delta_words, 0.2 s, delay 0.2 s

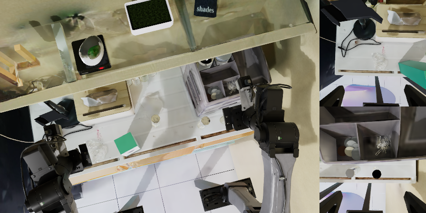R 248 839 180, -10 90 43, 97 -1 24, 92. L -272 836 46, -12 89 43, 96 0 27, 92. Camera 1096, 0 98 22, 100 0 0

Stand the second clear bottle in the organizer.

R right 3 down 36 near 7 tipaway 10 cw 1 tipleft 3 close 14
